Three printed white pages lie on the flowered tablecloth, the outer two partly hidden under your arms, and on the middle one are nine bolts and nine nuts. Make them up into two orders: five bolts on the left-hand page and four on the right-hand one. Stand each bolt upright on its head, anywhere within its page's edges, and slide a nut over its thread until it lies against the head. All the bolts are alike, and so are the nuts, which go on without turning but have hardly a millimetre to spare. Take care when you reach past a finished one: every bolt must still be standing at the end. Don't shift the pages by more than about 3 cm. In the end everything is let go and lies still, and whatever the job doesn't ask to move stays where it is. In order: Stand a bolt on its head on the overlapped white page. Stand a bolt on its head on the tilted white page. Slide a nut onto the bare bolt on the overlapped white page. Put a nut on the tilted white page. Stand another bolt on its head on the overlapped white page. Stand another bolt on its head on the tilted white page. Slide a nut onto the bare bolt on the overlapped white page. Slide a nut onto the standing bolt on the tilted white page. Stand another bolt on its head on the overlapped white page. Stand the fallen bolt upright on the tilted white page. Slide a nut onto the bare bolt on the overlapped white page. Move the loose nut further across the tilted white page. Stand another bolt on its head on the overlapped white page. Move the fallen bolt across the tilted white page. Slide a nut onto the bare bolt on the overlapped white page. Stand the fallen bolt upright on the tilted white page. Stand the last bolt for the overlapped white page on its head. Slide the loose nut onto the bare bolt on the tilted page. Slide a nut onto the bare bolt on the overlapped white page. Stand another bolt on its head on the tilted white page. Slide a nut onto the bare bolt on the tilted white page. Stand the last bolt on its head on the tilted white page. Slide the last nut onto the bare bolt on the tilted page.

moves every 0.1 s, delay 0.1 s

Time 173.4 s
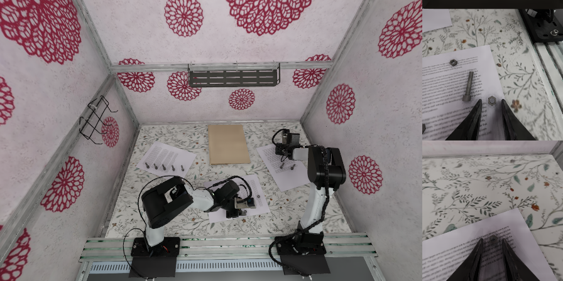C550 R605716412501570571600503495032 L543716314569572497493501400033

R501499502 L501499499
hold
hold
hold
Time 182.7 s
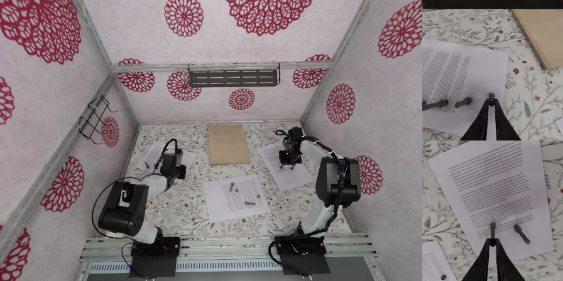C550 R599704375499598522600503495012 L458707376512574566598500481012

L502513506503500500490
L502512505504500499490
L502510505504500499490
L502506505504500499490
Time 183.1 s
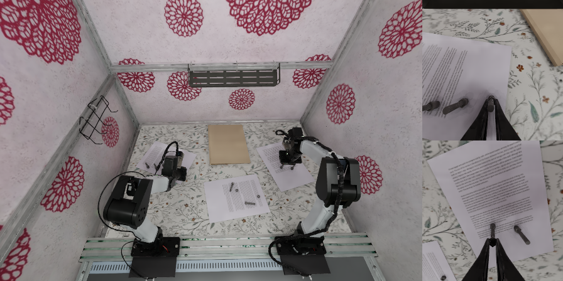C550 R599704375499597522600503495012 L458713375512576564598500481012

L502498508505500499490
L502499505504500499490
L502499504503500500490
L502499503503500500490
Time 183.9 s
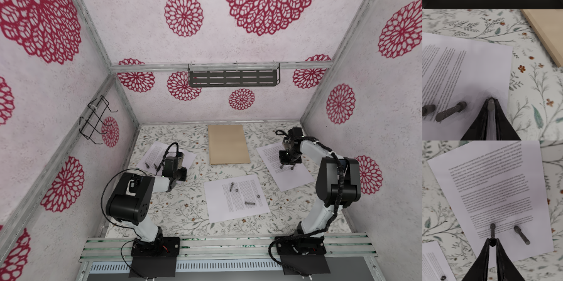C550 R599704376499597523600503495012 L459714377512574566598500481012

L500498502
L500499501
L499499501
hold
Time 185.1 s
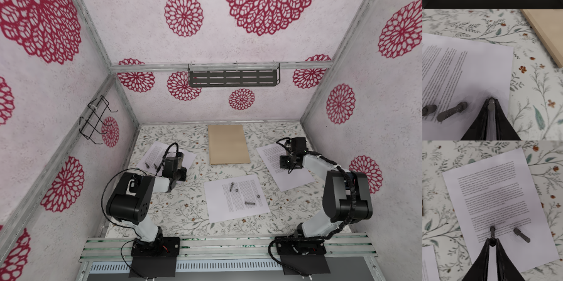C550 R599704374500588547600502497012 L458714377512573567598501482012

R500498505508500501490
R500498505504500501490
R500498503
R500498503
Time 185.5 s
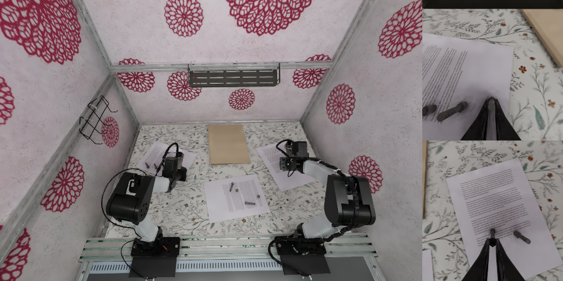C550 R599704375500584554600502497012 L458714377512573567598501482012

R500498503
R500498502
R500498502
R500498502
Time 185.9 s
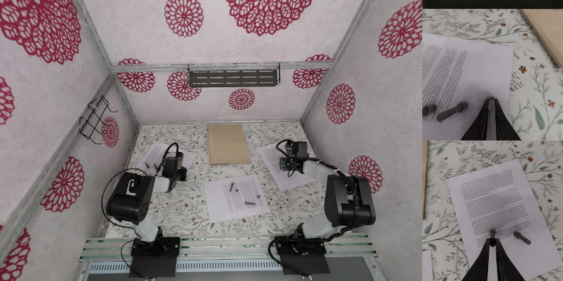C550 R599704375500584554600502497012 L458714377512573567598501482012

R500498502
R500498502
R500498502
R500498502
R500498502
R500498502
R500498501
R500498501
R501498501
R500498501
R500498501
hold
R500498501
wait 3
R501498501
R500497501
R500498501
R500498501
R500498501
R500497501
R500498501
R500498501
R500498501
R500498501
R500498501
hold
hold
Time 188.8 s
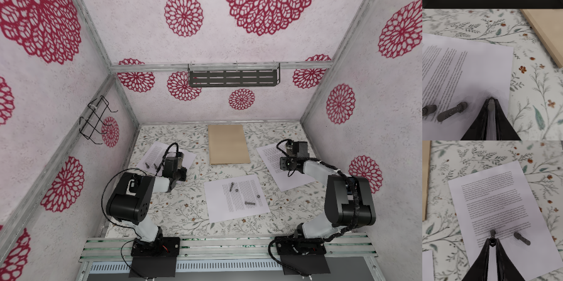C550 R599704375499584555600503497012 L458714377512573567598501482012

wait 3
R500502499
R500502498
R500501501504500500490
R500500504509500500490
R500501503513500499490
R501505502515500499490
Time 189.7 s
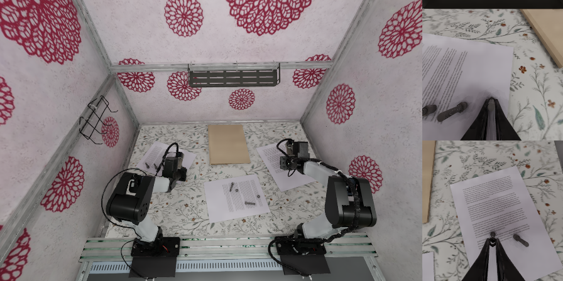C550 R599702376499581559600503497012 L458714377512573567598501482012

R501508500514500499490
R500510499513500499490
R500510498508500500490
R500510497504500500490
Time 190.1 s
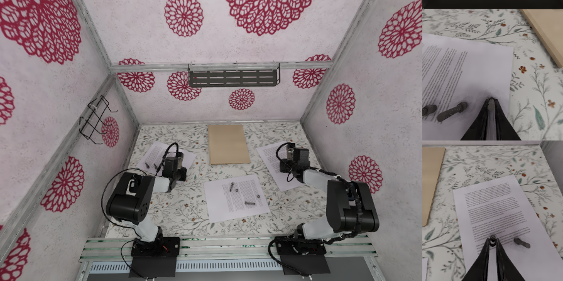C550 R599703377500572569600502498012 L458714377512573567598501482012

R500510496
R500510495
R500510495
R500510495
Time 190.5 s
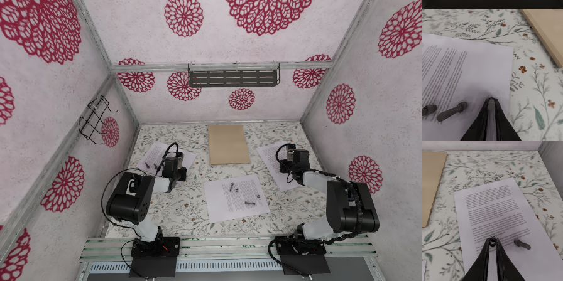C550 R599703377500570572600502498012 L458714377512573567598501482012

R500510495
R500510495
R500509495497500500490
R500509494496500501490
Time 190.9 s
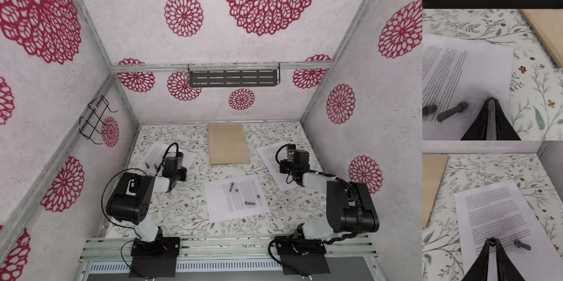C550 R599703377500568573600502498012 L458714377512573567598501482012

R500509495496500501490
R500509495496500500490
R500509495496500500490
R500509494496500500490
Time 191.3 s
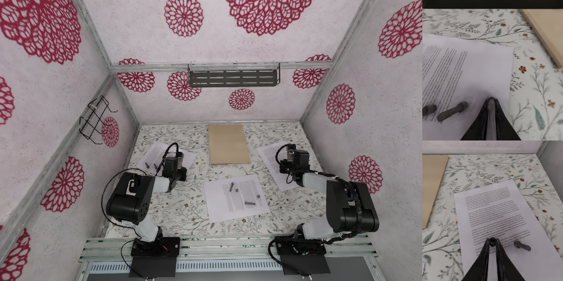C550 R599703377500568574600502498012 L458714377512573567598501482012

R500508494496500500490
R500508493496500500490
R500507494496500500490 L500500500500500500517
R500505494496500500490 L500500500500500500517
R500503494496500500490 L500499500500500500514
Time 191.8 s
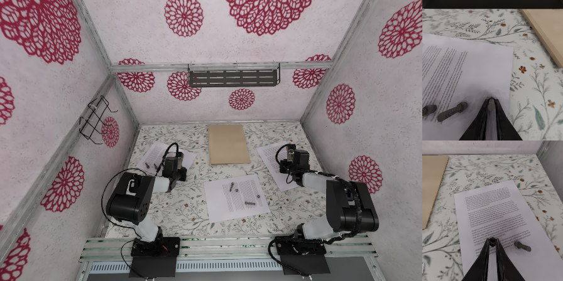C550 R599703377500568574600502498012 L458714377512573567598501482021

R500502494496501500490
R500500495496500500490
R500498496497500500490
R500496496497500500490 L499497494
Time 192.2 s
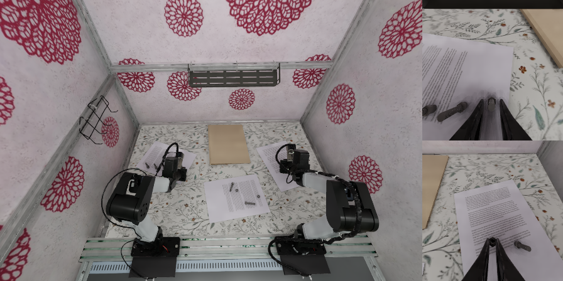C550 R599703377500568573600502498012 L458714377512573567598501482027

R500495496 L498494487498500500500
R500494496 L492486470493497501500
R500491498 L486484453486494503500
R500488497498500500490 L472475454485489503500
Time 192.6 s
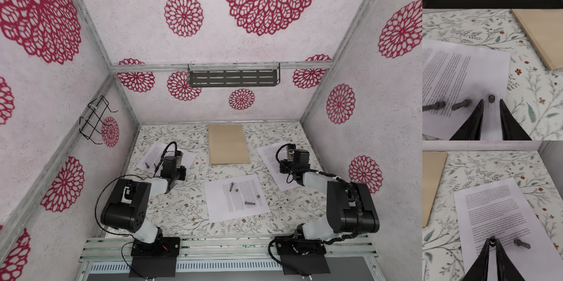C550 R599703376500570571600503498012 L458707375512571569599500483027

R500484496497500500490 L460472459484485503500
R498479494492500501490 L447485471486483502500
R497473493488499502490 L438495481489482502500
R493473503482498505490 L450509483490487501500
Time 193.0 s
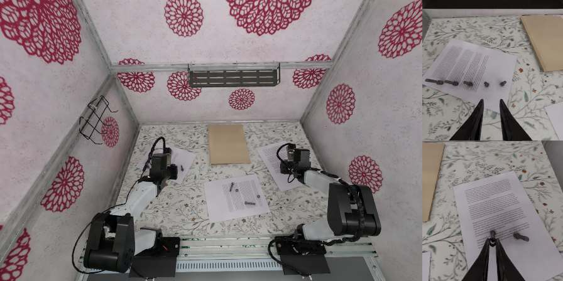C550 R599703373499577564600503498012 L445693368502573568600500498027

R490473513479498507490 L469512487492493501500
R489475531481497507490 L488507492495498501500
R488479536482498507490 L498505495496501501500
R492484532491498505490 L500505495496502501500
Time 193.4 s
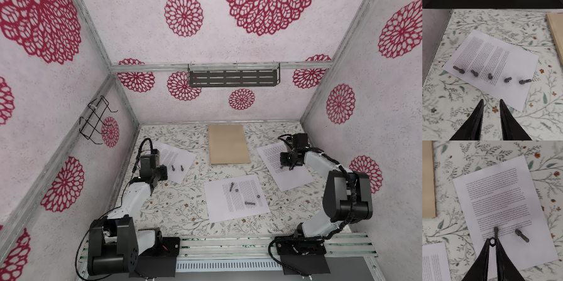C550 R597700377494591541600507498012 L434694365494576564600500509027

R496485529500499503490 L500505496496502501500
R500489515503500500490 L500504496497501500500
R502491512504501498490 L500504497497501500500
R504489513505501497490 L500503497
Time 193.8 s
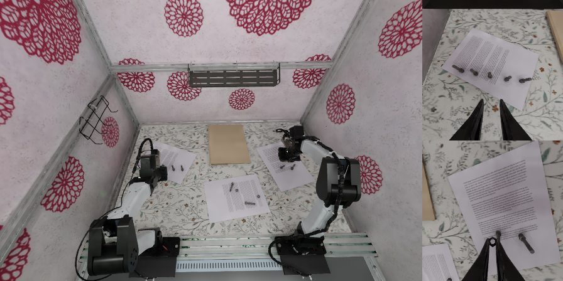C550 R596703380491595528599510497012 L434695365494577563600500508027

R506488513506501496490 L499502498
R505486515507501496490
R504484518509501496490
R503484519509500497490
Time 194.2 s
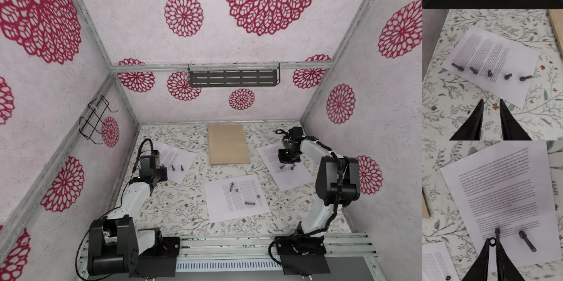C550 R597704378492597525600509496012 L434695364495578562600501508027

R502483519509500498490
R502483519509500498490
R502483520510500498490
R501483520510500498490
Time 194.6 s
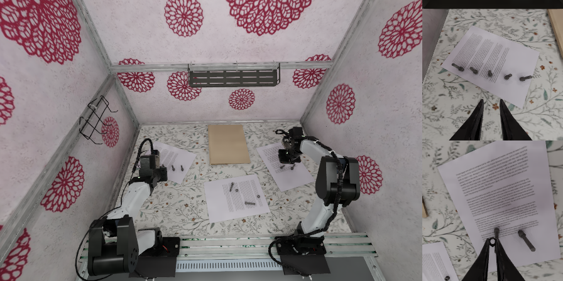C550 R597704378493597525600508496012 L434695364495578562600501508027

R501484518509500499490
R500487514507500499490
R500490508505500500490
R500493503
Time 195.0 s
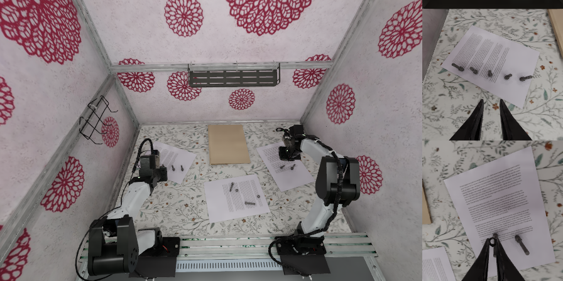C550 R598702382495595531600507496012 L434695364495578562600501508027

R500495501
R499496500
R499497499
hold
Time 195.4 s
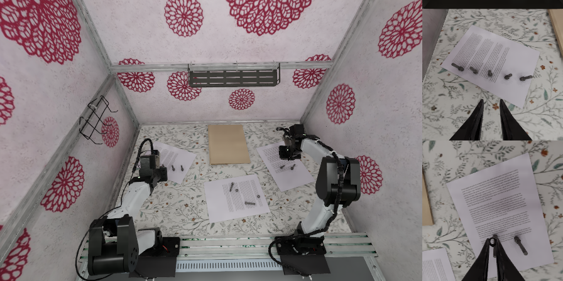C550 R598700383495594532600507497012 L434696364495578562600501508027

hold
R499502499
R500502499
R500502499
R500502499
R500502499
R500502499
R500502499
R500502499
R500502499
R501498495502504497490
R501495492505508495490
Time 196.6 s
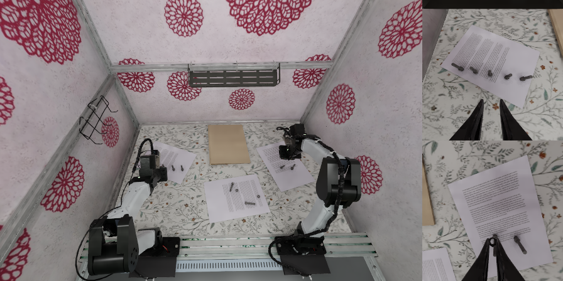C550 R598700383495594533600507496012 L434696364495578562600501508027

R500494482507507496490
R497491477508504497490
R497494475507502498490
R498496476506501499490
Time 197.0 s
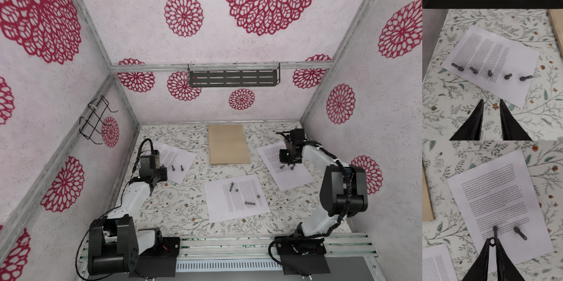C550 R597698376499593537600504492012 L434696364495578562600501508027

R498503481506501499490
R499507485506500499490
R499513492504500499490
R499516498503500499490
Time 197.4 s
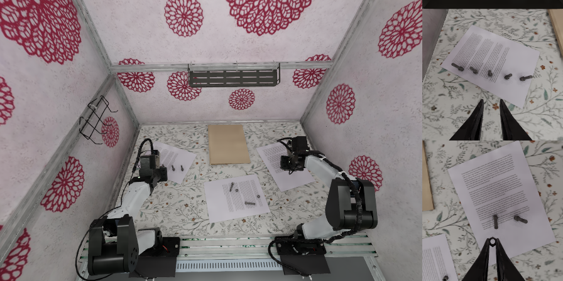C550 R597699368500591541600504491012 L434696364495578562600501508027

R499516502
R500517503
R500516503500500499490
R501515504
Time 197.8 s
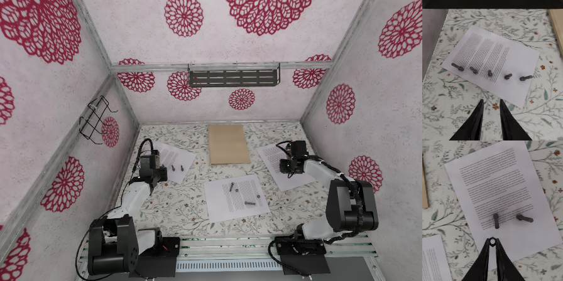C550 R597703367500590543600504492012 L434696364495578562600501508027

R501514505
R501511505
R501509506
R501507508
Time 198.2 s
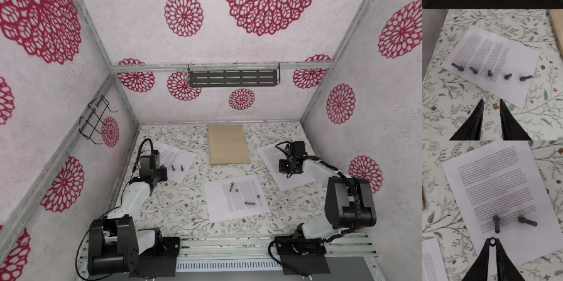C550 R597705368500590543600504492012 L434696364495578562600501508027

R501505510
R502502512
R502500513
R502500512
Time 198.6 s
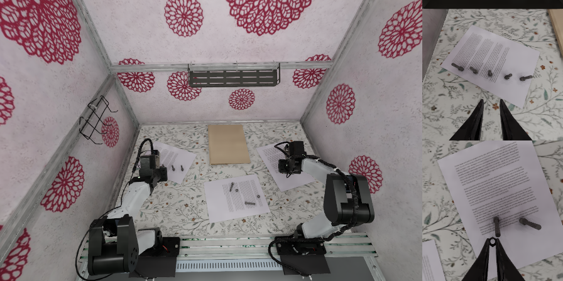C550 R597707369500591542600504492012 L434696364495578562600501508027

R502501510
R502502510
R501501508500500499490
R501501505
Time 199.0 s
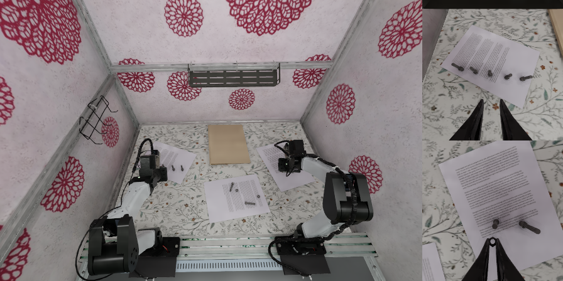C550 R597706370500591542600504492012 L434696364495578562600501508028

R501498502499500499490
R501495499498500499490
R501488501
R501481502500500499490
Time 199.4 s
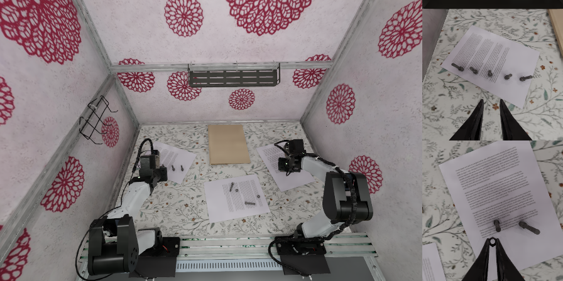C550 R597706370500591541600504492012 L434696364495578562600501508028

R501478501
R501479496499500499490
R498474504496498501490
R495469514495496503490
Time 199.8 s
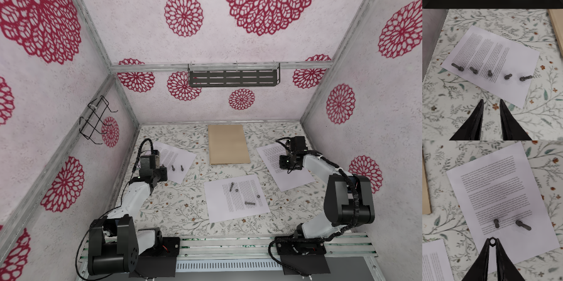C550 R597700371500591541600504492012 L434696364495578562600501508028

R493478535496493506490
R491497545496491508490
R495518529493493507490
R501524511493496504490
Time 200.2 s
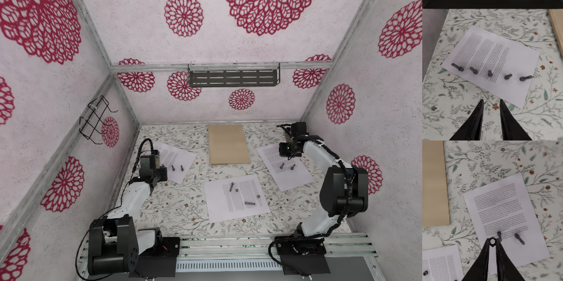C550 R595691384494590543600508497012 L434696364495578562600501508028

R505521495493498501490
R507518492493499498490
R507520490492500497490
R508522488491500496490
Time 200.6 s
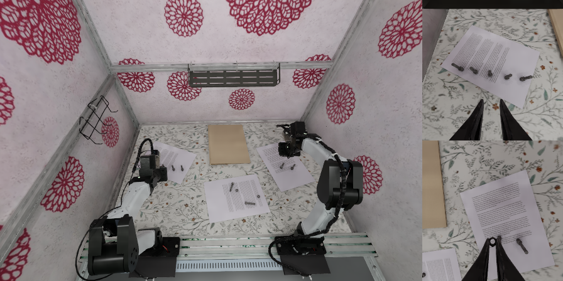C550 R595695386492592539599510497012 L434696364495578562600501508028

R507520489492500497490
R506517490493500498490
R505516491494500499490
R504515492494500499490
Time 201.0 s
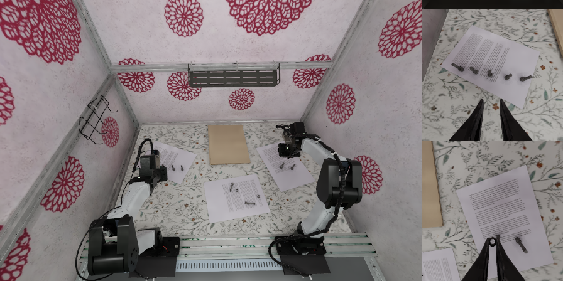C550 R596696385494593537600508497012 L434696364495578562600501508028

R504515492494500499490
R504515492495500499490
R504513493495499499490
R503508495497499499490
R501502499
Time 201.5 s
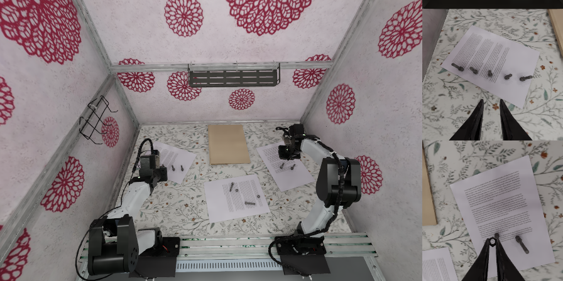C550 R597700383494594533600507496012 L434696364495578562600501508028

hold
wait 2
R501502496498501499490
R504505492497501497490
R505507489496502497490
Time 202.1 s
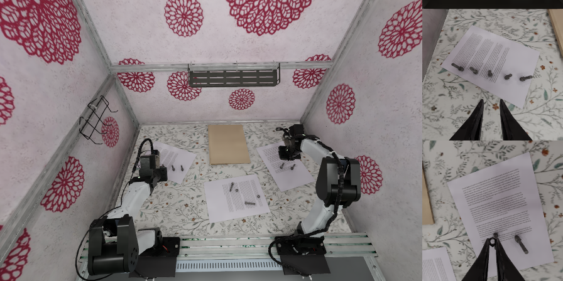C550 R598701382495595532600506497012 L434696364495578562600501508028

R505508488495502497490
R503505490496501498490
R501503493497501499490
R500503495
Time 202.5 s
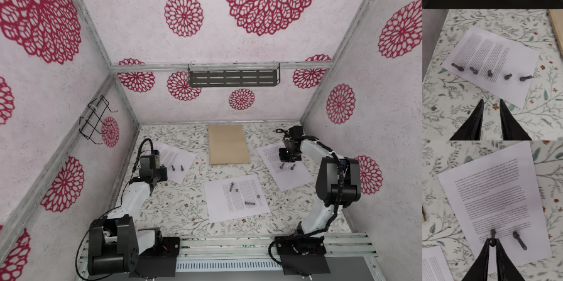C550 R599702379498596528600503496012 L434696364495578562600501508028

R500502496
R500502497
R500502497
R500502497
R500501498
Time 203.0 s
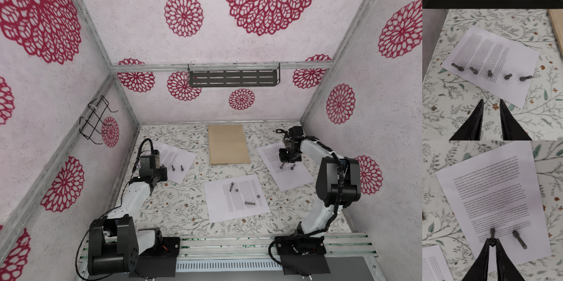C550 R599703379498596527600503496012 L434696364495578562600501508028

hold
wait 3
R499500498499500500490
R499501495498500500490
R499501494
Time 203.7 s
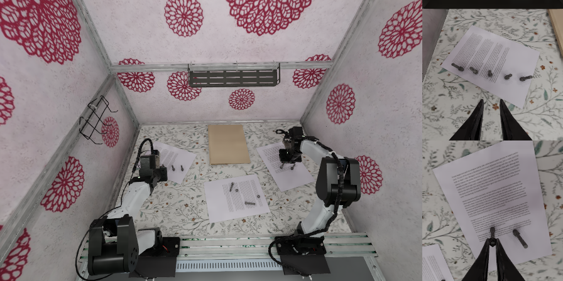C550 R599703378499597526600503495012 L434696364495578562600501508028

R499501493497500500490
R499501495
R499500497
hold
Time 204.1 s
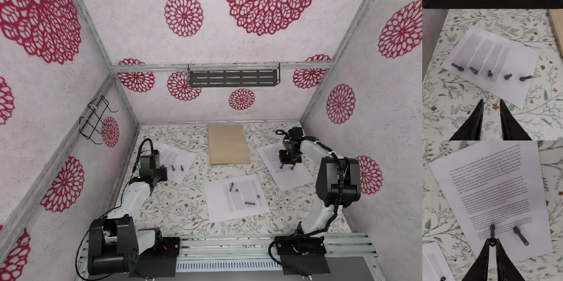C550 R599704376499597523600502495012 L434696364495578562600501508028

hold
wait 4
R501497505510500500490
R501495508519500500490
R501494507525499500490
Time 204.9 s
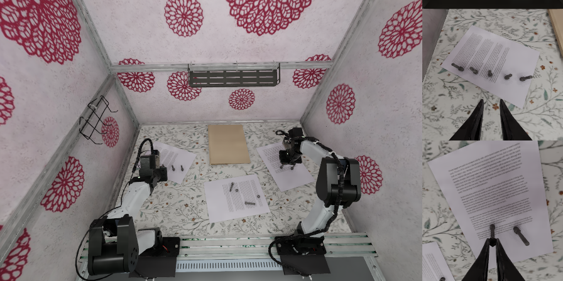C550 R599704376499597526600502495012 L434696364495578562600501508028

R501494507527499500490
R501496506524499500490
R501498504521500500490
R501498505515500500490
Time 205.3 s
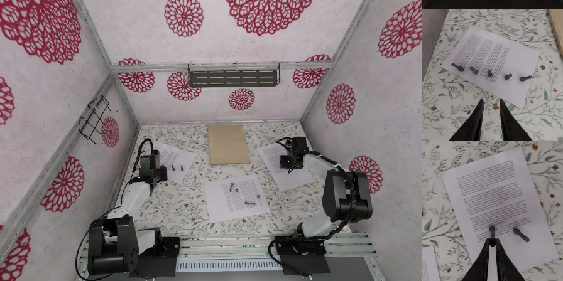C550 R599704374500589546600502496012 L434696364495578562600501508028

R501498506509500500490
R501498505505500500490
R501498504504500501490
R500498504503499501490
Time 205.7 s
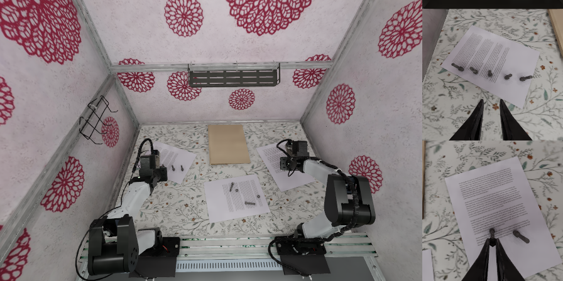C550 R599704375500585552600502496012 L434696364495578562600501508028

R500498504503499501490
R500498503
R500498503
R500498502
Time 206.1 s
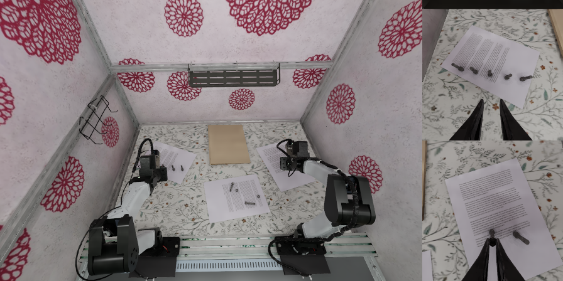C550 R599704375500584554600503496012 L434696364495578562600501508028

R500498502
R500498501
R500498501
R500498501
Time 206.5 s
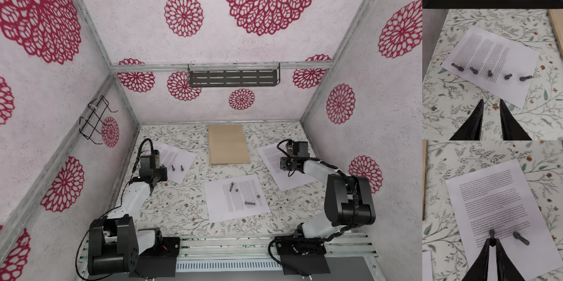C550 R600704375499584554600503496012 L434696364495578562600501508028

R500498501
R500498501
R500498501
R500498501
R500498501
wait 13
R500499502505500500490
R500498503509500499490
R500500501511500499490
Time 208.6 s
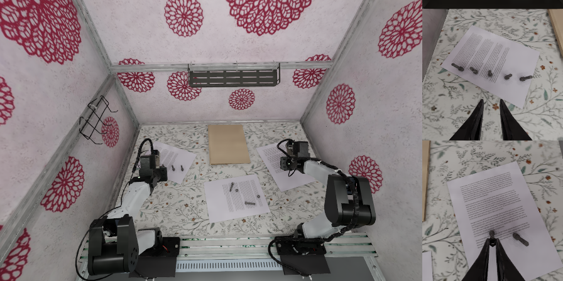C550 R599703376499583556600503497012 L434696364495578562600501508028

R500502501512500499490
R500505500511501499490
R500506499510501500490
R500506499506500500490
